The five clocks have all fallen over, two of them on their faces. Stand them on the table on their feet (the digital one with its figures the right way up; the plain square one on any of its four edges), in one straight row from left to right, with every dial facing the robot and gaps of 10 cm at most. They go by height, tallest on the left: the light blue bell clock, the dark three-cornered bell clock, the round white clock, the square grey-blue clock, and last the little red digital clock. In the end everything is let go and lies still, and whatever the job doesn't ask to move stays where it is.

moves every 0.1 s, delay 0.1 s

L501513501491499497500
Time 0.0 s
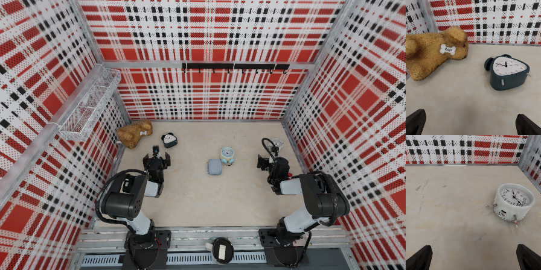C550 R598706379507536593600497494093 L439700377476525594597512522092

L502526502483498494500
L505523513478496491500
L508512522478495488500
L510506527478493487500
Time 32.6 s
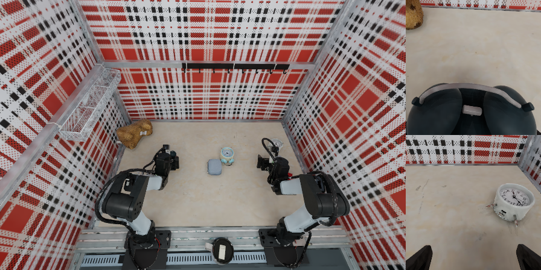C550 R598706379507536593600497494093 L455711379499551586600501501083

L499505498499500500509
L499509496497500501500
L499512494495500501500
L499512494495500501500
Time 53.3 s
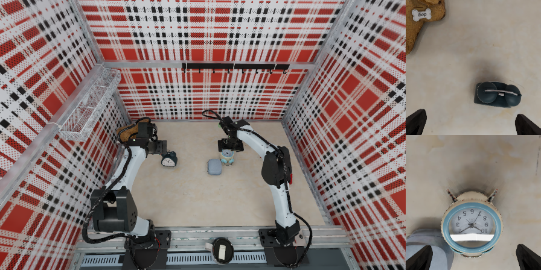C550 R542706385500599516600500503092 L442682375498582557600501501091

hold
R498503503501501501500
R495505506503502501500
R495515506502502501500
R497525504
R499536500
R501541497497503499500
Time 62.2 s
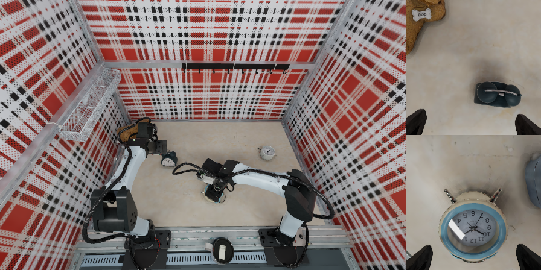C550 R521707328486599508547499588092 L442682375499582557600501501091

R557486537504484490500
R563489543504483489500
R565492543503482489500
R564493541502481488500
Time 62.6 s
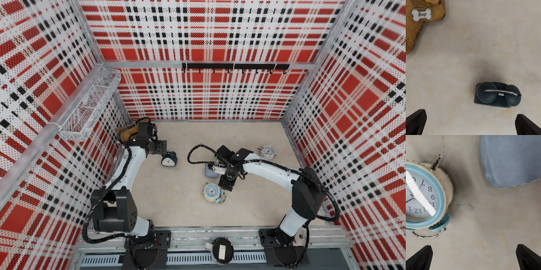C550 R540704343494599510539493592092 L442682375499582557600501501091

R562493541501480488500
R560493542499479488500
R560498541496479488500
R562503539493480487500
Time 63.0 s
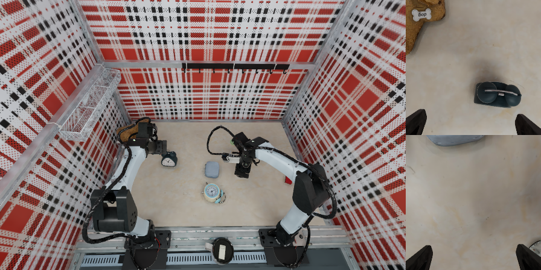C550 R560701359501599514527486595092 L442682375499582557600501501091

R563505536491480487500
R562503536489480488500
R561503535488480490500
R560505536487482491500
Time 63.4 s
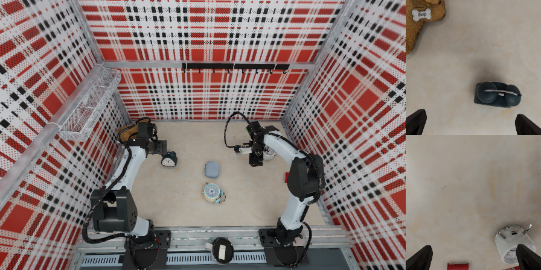C550 R583702377511599510513489599092 L442682375499582557600501501091

R559509534486483492500
R551512530487486493500
R544514524488488495500
R530512512489491497500
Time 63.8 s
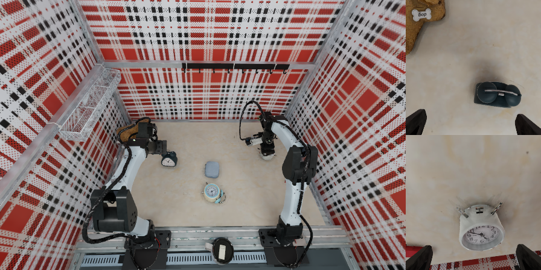C550 R598703391516599506504493600092 L442682375499582557600501501091

R519510504491493498500
R509508495492494499500
R504507491492496499500
R501507492493497499500
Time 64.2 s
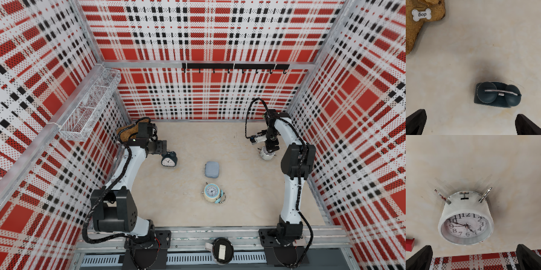C550 R603704394517599505500495600092 L442682375499582557600501501091

R500508493494497499500
R500508493494498499500
R500509493494498500500
R500508493494498500500
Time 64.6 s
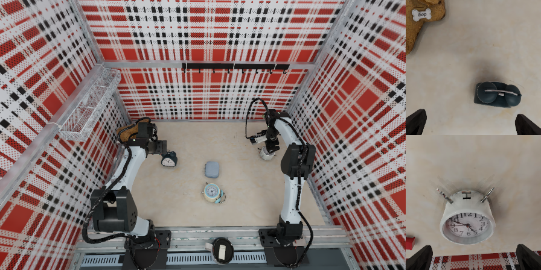C550 R603705393517599503499497600092 L442682375499582557600501501091

R500505495496499500500
R500501498
R500498500
R500498501
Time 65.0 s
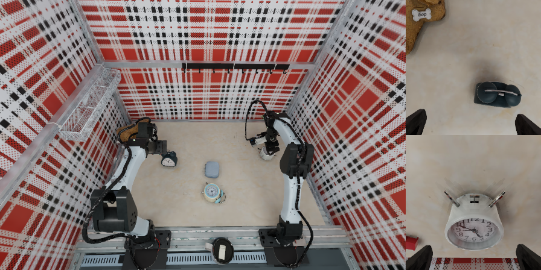C550 R603706392517599500498501600092 L442682375499582557600501501091

hold
hold
hold
L509505492496508504500
L518509483492515507500
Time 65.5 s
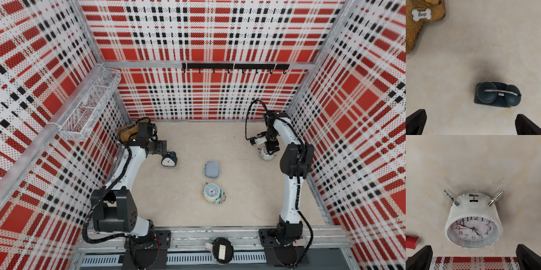C550 R603706392517599499498501600092 L442682375499582557600501501091

L531513474489524511500
L540515467487531513500
L542516464487534515500
L541516462487535516500
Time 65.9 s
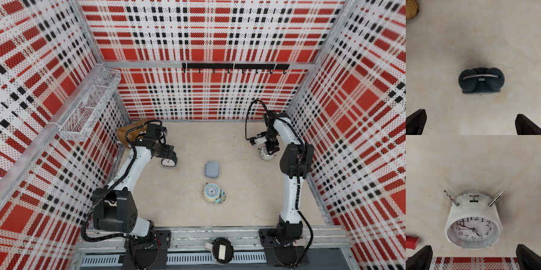C550 R603706392517599499498501600092 L455686368505588548596509473091

L539515463488536516500
L537515463488536517500
L536516464488536517500
L537517465488537517500
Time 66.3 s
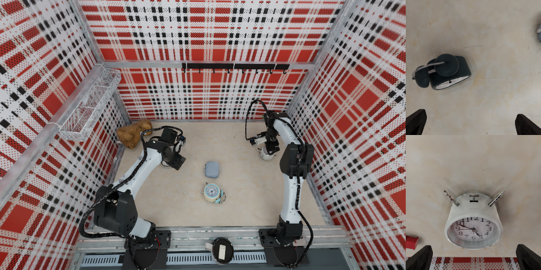C550 R603706392517599499498501600092 L470689358509593537577517439091

L537517467488537517500
L537515470490537517500
L536512471491537517500
L535511471491537517500
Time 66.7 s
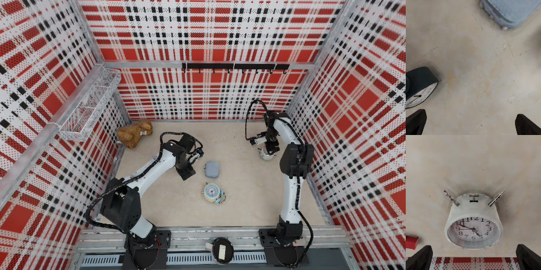C550 R603706392517599499498501600092 L485695348506597524545519413091

L534511471491537517500
L534512471491537517500
L533512470491537517500
L532512470491537518500
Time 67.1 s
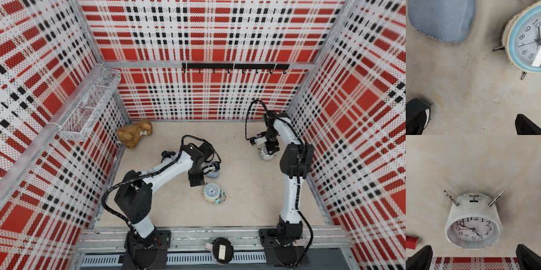C550 R603706392517599499498501600092 L499699340501599516506516401091

L532512470491537517500
L533512471491536517500
L529511474492532516500
L526510477494527514500
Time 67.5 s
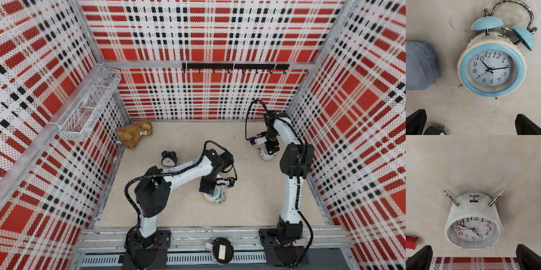C550 R603706392517599499498501600092 L516703331493599511465508407091

L515508482495520512500
L507506486496514510500
L498503491497508508500
L494502494497504507500
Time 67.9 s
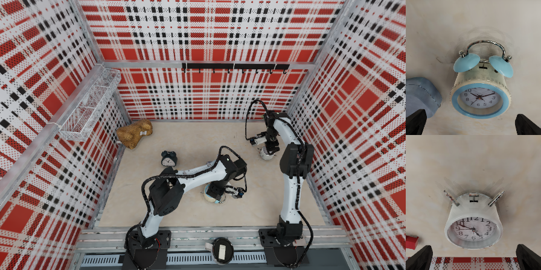C550 R603706392517599499498501600092 L521705328490599511453505412091

L492501495497503506500
L493502496497502506500
L493502496497502506500
L493502496498502506500
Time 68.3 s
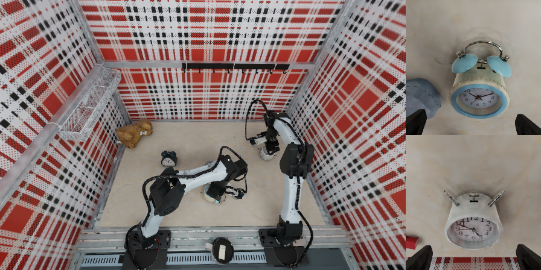C550 R603706392517599499498501600092 L520705328488599510452503412091

L494502496498502505500
L495501497498501504500
L498500498
hold
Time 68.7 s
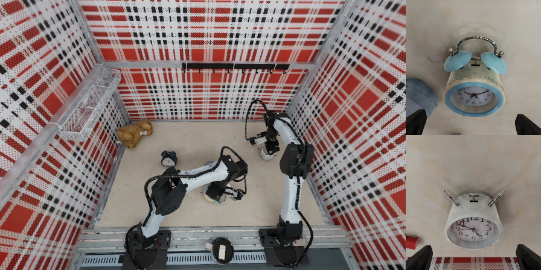C550 R603706392517599499498501600092 L519705327485598508451500413091

hold
hold
hold
hold
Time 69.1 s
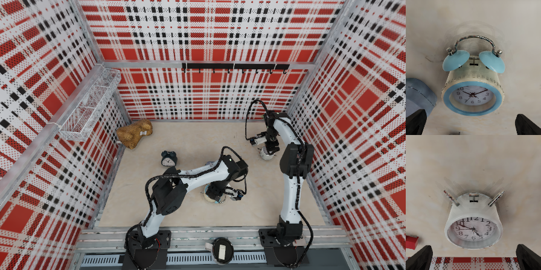C550 R603706392517599499498501600092 L519705327484598508451499413091

L502505503501500498500
L504510506502499496500
L500519508502499496500
L494527509502498497500
L490530507501498499500
L491529508501498498500
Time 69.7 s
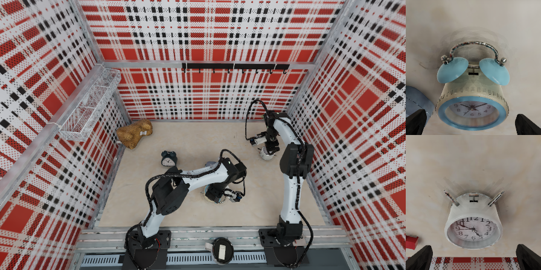C550 R603706392517599499498501600092 L517712327484598508451499413091

L494524508501498498500
L495521507
L497515506
L496513504
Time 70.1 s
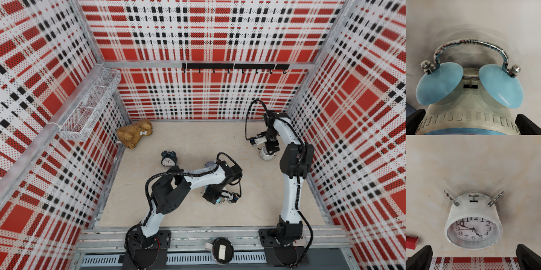C550 R603706392517599499498501600092 L516718328484598508452500412091

L497509503
L497507503
L497505503
L496505503
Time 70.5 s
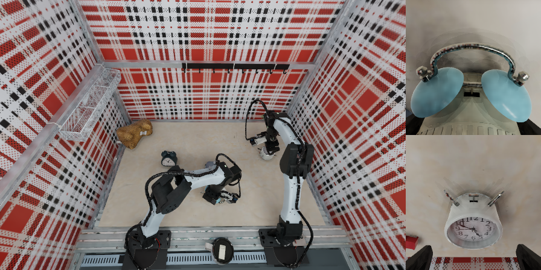C550 R603706392517599499498501600092 L516719328485599509452501413091

L495505502
L496504502
L498502501500499501460
L500500501500500500460
